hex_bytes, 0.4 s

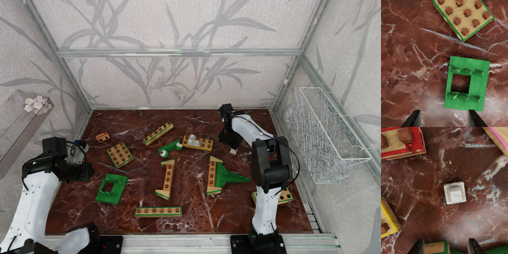R 188 780 542, 14 97 19, 81 0 -59, 43. L -413 704 358, -1 91 42, 100 1 0, 47. Camera 876, 0 77 64, 100 1 0

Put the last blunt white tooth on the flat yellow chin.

81F8768487F080983589C8008008008008008007FB
